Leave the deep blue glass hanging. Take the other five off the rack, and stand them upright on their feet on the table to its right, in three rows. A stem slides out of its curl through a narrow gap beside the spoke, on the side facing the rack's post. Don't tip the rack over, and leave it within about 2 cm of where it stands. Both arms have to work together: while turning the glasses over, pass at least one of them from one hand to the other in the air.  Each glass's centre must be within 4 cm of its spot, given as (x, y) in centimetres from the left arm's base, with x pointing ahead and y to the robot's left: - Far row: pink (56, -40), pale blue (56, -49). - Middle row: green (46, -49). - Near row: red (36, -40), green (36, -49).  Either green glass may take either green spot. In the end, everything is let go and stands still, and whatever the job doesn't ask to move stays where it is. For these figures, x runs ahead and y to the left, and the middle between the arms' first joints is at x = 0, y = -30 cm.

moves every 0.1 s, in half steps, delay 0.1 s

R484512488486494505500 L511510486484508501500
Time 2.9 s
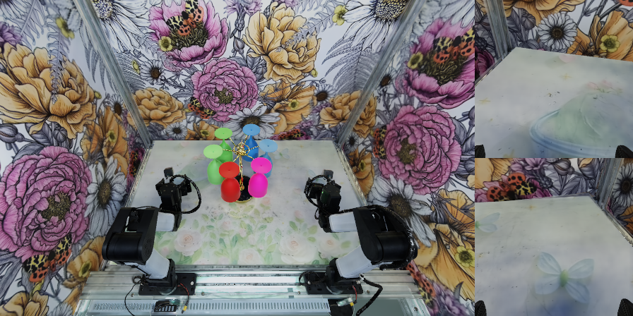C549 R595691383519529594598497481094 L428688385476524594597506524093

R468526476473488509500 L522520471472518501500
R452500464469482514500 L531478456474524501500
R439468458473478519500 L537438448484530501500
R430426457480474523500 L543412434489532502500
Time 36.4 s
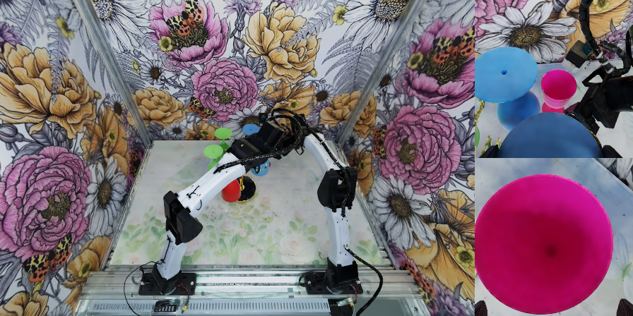C549 R547680420454580537568505573092 L525636392515553584599498483073

R502444491509496504500 L494464491509502492490
R496450495509496504500 L490460487509502492490
R495452496511496506500 L487456485510500490490
R495450496511496506500 L484452485510498490490
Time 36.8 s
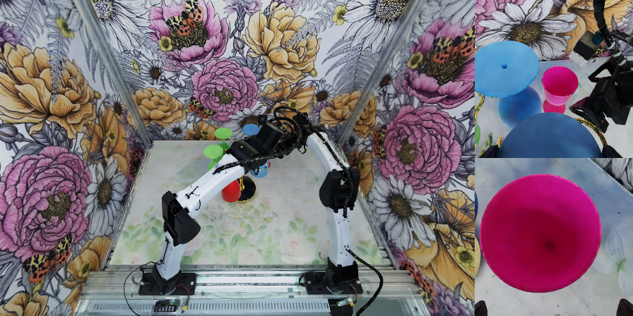C549 R548678419454581537568505573092 L524638391515553583598499483073

R495450496511494506500 L491458486510500490490
R494452498511494506500 L498464486509500492490
R496458499509496504500 L504470485509500492490
R497468500508498503500 L507472485509500492490
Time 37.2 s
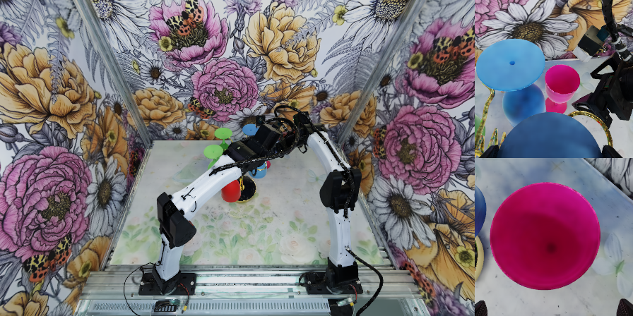C549 R547675419452579539567504574092 L522637389515553583598499482073

R500484500 L505472484508500493490
L505466484509500492490
R502506501 L503460487510500490490
R500508500 L498460489510498490490
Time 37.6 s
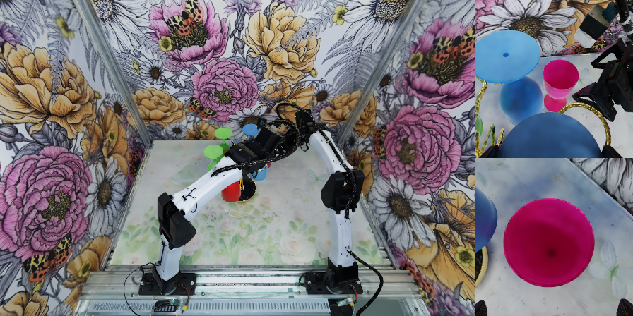C549 R547671419451577541566503575092 L523639388516554582598500481073

R499508502 L499458492510498490490
R499508502 L499458494510498490490
R499508502 L499458494510498490490
R499508502 L499458494510498490490
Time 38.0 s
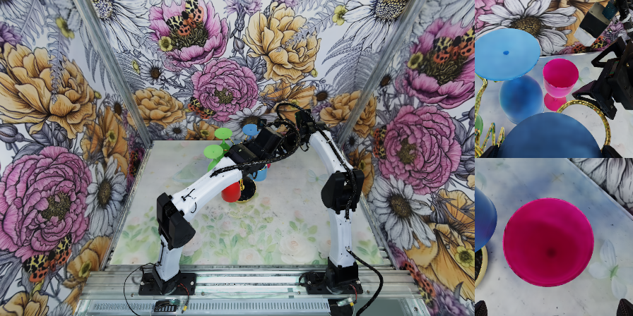C549 R547671419451577541566503575092 L523639387516554582598500481073

R499508502 L499462494509498492490
R500508500 L500472497508498493490
R500508500 L499486502
R499508502 L500498503
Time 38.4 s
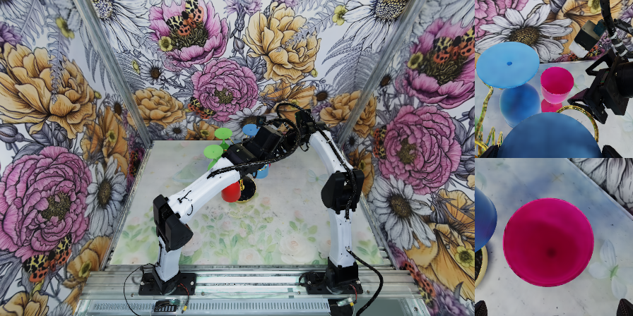C549 R547671419451577541566503575092 L523634387518550585598497481073

R500508500 L500504503
R500506500 L500506500
R500506500 L500506500
R500504500 L500506500
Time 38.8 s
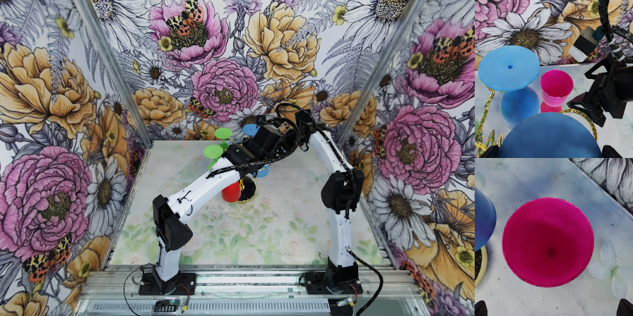C549 R547671419451577541566503575092 L523633387518549585598496482073

R500504500 L500506500
R500504500 L500506500
L500504500
hold
R500504500
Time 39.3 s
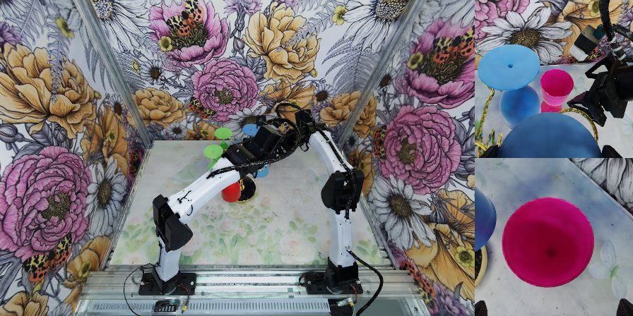C549 R547671419451577541566503575092 L523634387518550585598496482073

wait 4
L499502494499498502490
L498504486
R496508499490504510500 L508512486499496504490
R491512496481510518500 L518522483498498506490
R487498497477514527500 L524516485499498504490
R489480502476518535500 L527516491500498507490
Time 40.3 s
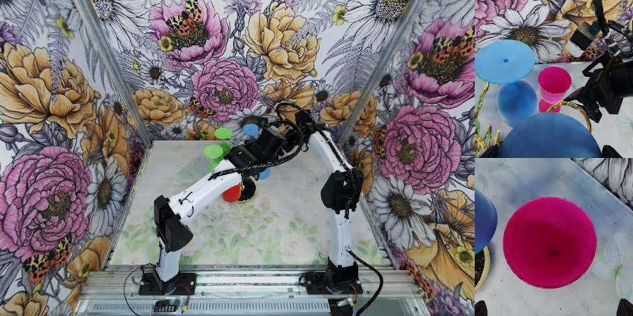C549 R547672418450577539568507573092 L525634384517549585598497482073

R493452510481520538500 L531518499501496508490
R495438514484522543500 L538520504500496510490
R493432515486522545500 L548524506500496510490
R492436514483522545500 L557524508500496507490
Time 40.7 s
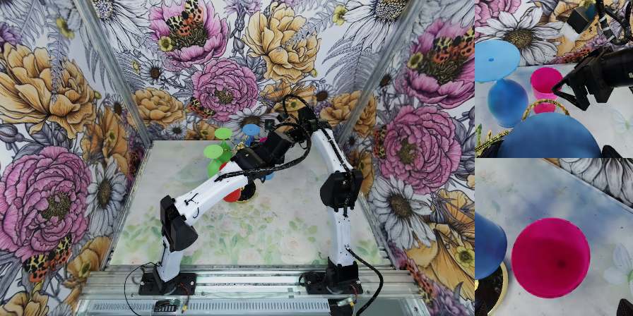C549 R546666421442571540572523565092 L530634383517548586598498482073

R492422511488520546500 L567514511502498494490
R492412507489520547500 L574504511503498482490
R494432501492514537500 L553506510501498486490
R496426499493512535500 L528488499501496476490
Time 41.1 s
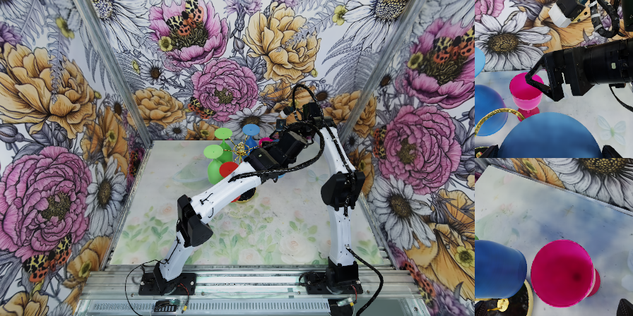C549 R545658423434562543573541555092 L541633384520544587598492481073

R496416495494512538500 L504476488499496469490
R498400486493514542500 L483474482498494463490
R503388480493514545500 L468456476497494458490
R508376463494512548500 L462438471498494446490
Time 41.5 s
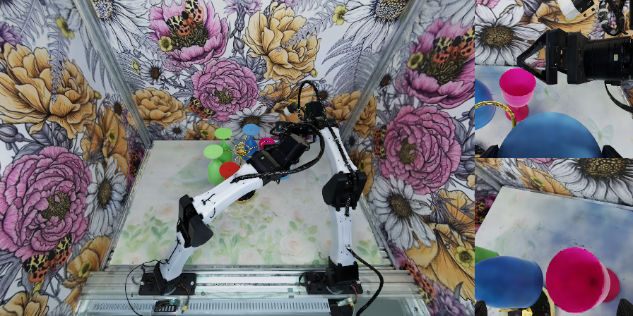C549 R545654423429555543570556544092 L541635383521545587597483485073

R511372456494510548500 L466430469500494437490
R516376442493508545500 L468442473500494437490
R520380435493506542500 L469452479499494442490
R515402444495502534500 L481464488500496454490
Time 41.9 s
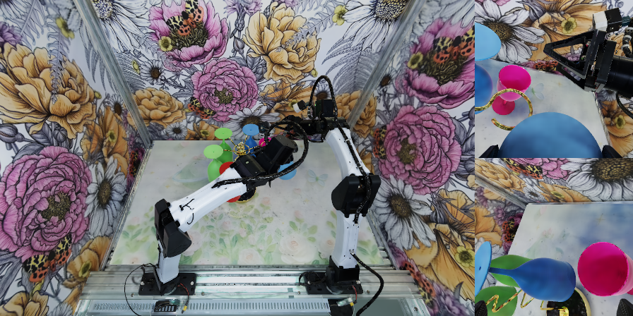C549 R548642417422544545561572534092 L534628377528539588591459490073

R516408439496500532500 L482466491498496456490
R517416432494500531500 L483466489500496454490
R519426429492500527500 L480470487499498459490
R518416423495502526500 L474462488500498457490
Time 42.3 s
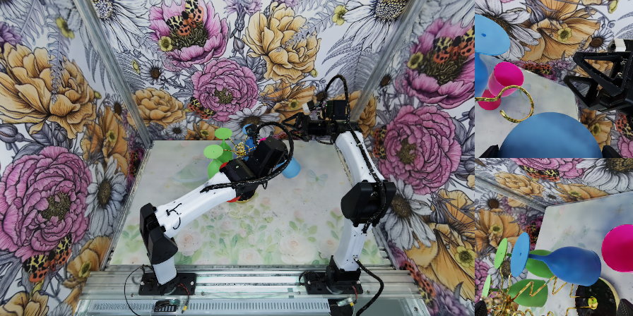C549 R551634409418536545551582526092 L530625374532535588582443494073

R519412419497502528500 L471456488501498456490
R515424421496502525500 L473460489502498458490
R515424421496502525500 L470460490501498456490
R513428417495502526500 L469460491501498456490
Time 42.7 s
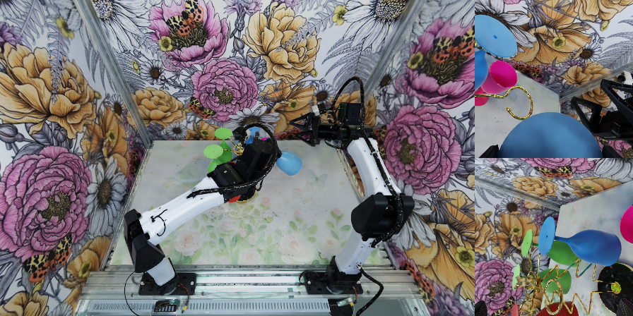C549 R554626398416530546542589519092 L524621372535530589570429496073

R511438423493502525500 L472464494502498458490
R508436420492504527500 L469462491501500456490
R506432419494504528500 L466462492501500453490
R505440428493504525500 L469466491502500458490
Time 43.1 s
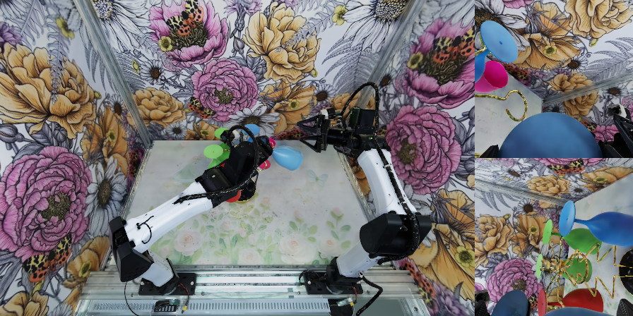C549 R556619386415523548532594511092 L518618370537524590556417499073

R500438424494506528500 L464462491503500457490
R492438421493508530500 L463464489502500454490
R492448431494506528500 L468472493502500461490
R484444432495506529500 L463466492502500454490
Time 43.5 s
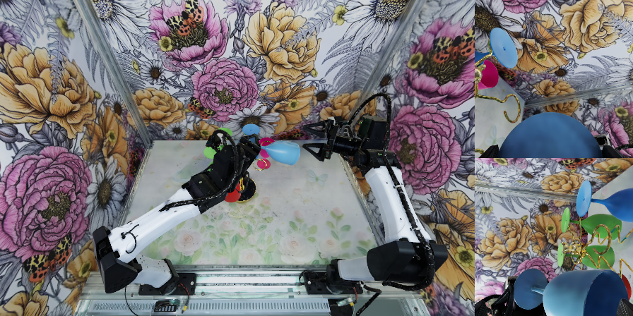C549 R556614374415515550520598503092 L510615368537517591540408501073

R478448440498508529500 L463464492504500452490
R481460453496506525500 L470470493502500458490
R475462463500506520500 L472466494503500460490
R475470476502506517500 L478466493505500461490
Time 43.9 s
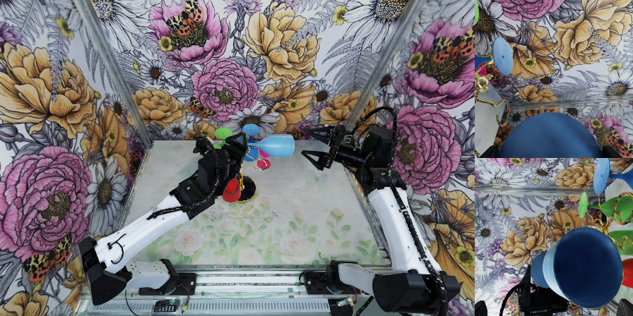C549 R553610364415507552507600499092 L502612367536510593521402502073

R473482479502504514500 L478476496504500465490
R484482488503506510500 L487478497503502472490
R488478493505504506500 L493480500503502480490
R487478497506502505500 L497484500503504487490
